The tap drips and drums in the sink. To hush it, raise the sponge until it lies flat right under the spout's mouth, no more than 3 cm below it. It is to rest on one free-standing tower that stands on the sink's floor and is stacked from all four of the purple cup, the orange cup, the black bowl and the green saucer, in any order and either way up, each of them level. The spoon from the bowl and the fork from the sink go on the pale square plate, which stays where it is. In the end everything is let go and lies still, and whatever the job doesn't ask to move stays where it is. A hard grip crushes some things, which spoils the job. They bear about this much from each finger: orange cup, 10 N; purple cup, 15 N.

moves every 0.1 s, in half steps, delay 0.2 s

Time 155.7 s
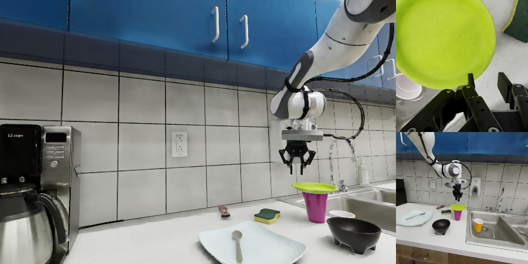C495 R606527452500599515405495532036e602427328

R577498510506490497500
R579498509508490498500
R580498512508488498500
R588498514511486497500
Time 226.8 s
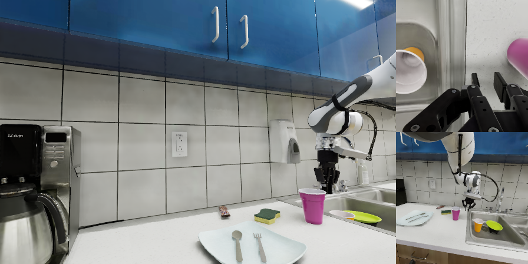C495 R632547450486599493410484459026e643446339

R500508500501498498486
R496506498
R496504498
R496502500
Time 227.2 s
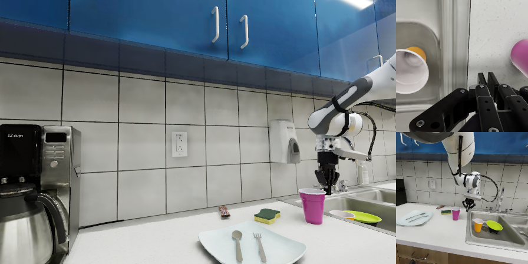C495 R632548450488599494411486457010e643447339

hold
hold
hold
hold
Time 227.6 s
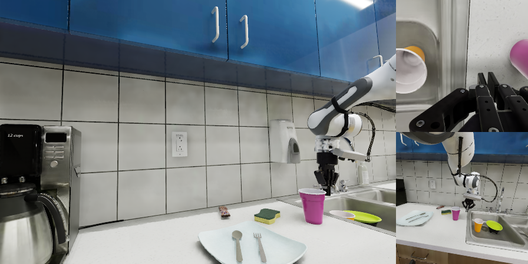C495 R632548450487599494411486457010e643447339

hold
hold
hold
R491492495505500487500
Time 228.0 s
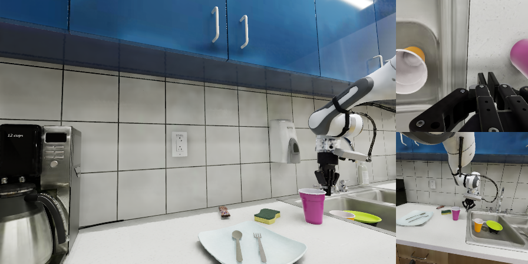C495 R632548450487599494411485457010e643447339

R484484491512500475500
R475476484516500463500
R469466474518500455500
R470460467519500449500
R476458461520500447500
